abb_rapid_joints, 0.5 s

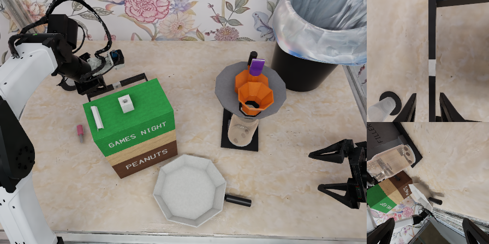R joints -35 85 52 -75 -49 4, 217 -302 121, 28 73 -62, -61 -37 -70, 92. L joints 0 121 104 -53 13 65, 488 270 110, 35 -21 -91, -88 -41 -25, 33. Camera 3 -1 710, 51 3 -86, 3 -100 -2
T_ROB_R: MoveAbsJ [-35.2,84.8,51.8,-74.7,-48.9,3.8], vmax, fine, tool0;
T_ROB_R: g_MoveTo 92.3;
T_ROB_L: MoveAbsJ [-0.1,121.1,104.0,-52.6,12.5,65.4], vmax, fine, tool0;
T_ROB_L: g_MoveTo 33.1;

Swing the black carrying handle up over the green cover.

T_ROB_R: g_MoveTo 93.1;
T_ROB_L: MoveAbsJ [-0.7,123.9,101.1,-48.1,12.2,64.4], vmax, fine, tool0;
T_ROB_L: g_MoveTo 32.0;
